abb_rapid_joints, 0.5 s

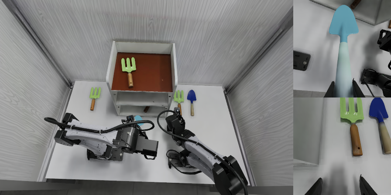R joints 36 52 13 -13 29 23, 228 -164 50, 72 -6 -69, 0 -100 10, 56. L joints -96 70 72 -89 -23 -115, 47 40 212, 38 -10 -92, 30 -93 22, 25. Camera -155 0 976, 50 3 -87, 9 -100 2
T_ROB_R: MoveAbsJ [35.9,51.6,12.9,-13.0,29.0,23.3], vmax, fine, tool0;
T_ROB_R: g_MoveTo 55.7;
T_ROB_L: MoveAbsJ [-95.9,70.0,72.1,-88.8,-22.7,-114.5], vmax, fine, tool0;
T_ROB_L: g_MoveTo 24.6;

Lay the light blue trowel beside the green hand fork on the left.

T_ROB_R: MoveAbsJ [62.6,67.2,9.6,-1.6,53.5,49.3], vmax, fine, tool0;
T_ROB_R: g_MoveTo 47.1;
T_ROB_L: MoveAbsJ [-79.9,59.5,57.4,-88.3,-10.3,-111.0], vmax, fine, tool0;
T_ROB_L: g_MoveTo 21.4;
